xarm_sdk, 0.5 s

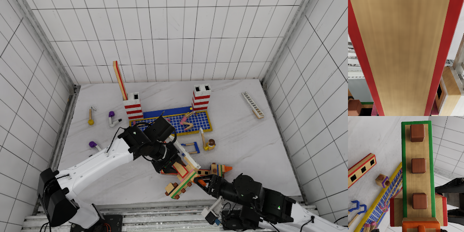R 107 -104 187, 43 82 -39, -3 44 90, 53. L 162 -29 200, -16 -58 -80, 56 -72 41, 31. Camera -99 -2 933, 55 -2 -83, -4 -100 0
right.set_servo_cartesian([107.0, -104.2, 186.7, 113.7, 12.2, 157.7])
right.set_gripper_position(479)
left.set_servo_cartesian([162.1, -28.9, 199.8, 152.9, 26.1, 25.4])
left.set_gripper_position(281)

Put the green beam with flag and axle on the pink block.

right.set_servo_cartesian([98.0, -119.2, 200.5, 112.7, 12.4, 158.2])
right.set_gripper_position(481)
left.set_servo_cartesian([164.1, -25.9, 196.7, 153.8, 25.6, 26.6])
left.set_gripper_position(1)
